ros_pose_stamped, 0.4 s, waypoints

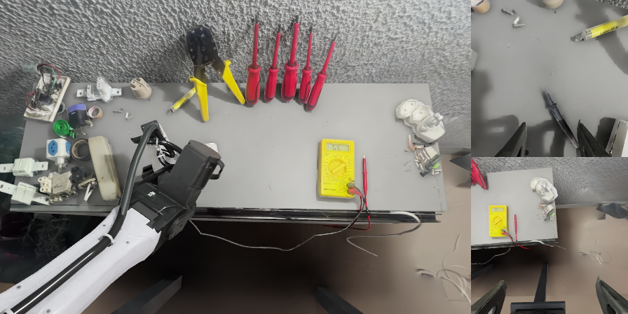R 274 -361 309, 45 -1 -90, -2 -100 0, 92. L 379 207 30, 54 33 -78, 46 -89 -6, 51. Camera 259 38 622, 23 5 -97, 7 -100 -3
right_pose: {position: {x: 0.2737, y: -0.3608, z: 0.3087}, orientation: {x: 0.973, y: -0.009, z: 0.229, w: 0.002}}
right_gripper: {position: 0.0918}
left_pose: {position: {x: 0.3794, y: 0.2066, z: 0.0297}, orientation: {x: -0.918, y: -0.214, z: -0.317, w: 0.107}}
left_gripper: {position: 0.0513}

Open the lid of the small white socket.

right_pose: {position: {x: 0.2738, y: -0.3608, z: 0.3088}, orientation: {x: 0.973, y: -0.009, z: 0.229, w: 0.002}}
left_pose: {position: {x: 0.3889, y: 0.1983, z: 0.0510}, orientation: {x: -0.911, y: -0.220, z: -0.338, w: 0.090}}
left_gripper: {position: 0.0524}
